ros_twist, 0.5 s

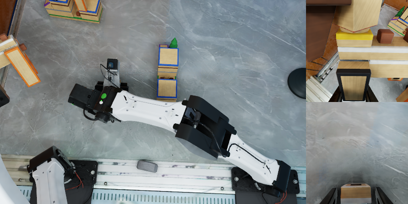R 285 172 17, 70 -2 -72, -3 -100 0, 52. L 158 421 281, 58 42 -69, 57 -82 -2, 31. Camera -30 42 792, 32 0 -95, 4 -100 1

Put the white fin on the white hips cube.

right_twist: {linear: {x: 0.001, y: 0.000, z: -0.001}, angular: {x: 0.01, y: -0.01, z: 0.00}}
right_gripper: {position: 0.010}
left_twist: {linear: {x: -0.001, y: 0.000, z: -0.001}, angular: {x: 0.00, y: 0.00, z: 0.00}}
left_gripper: {position: 0.000}
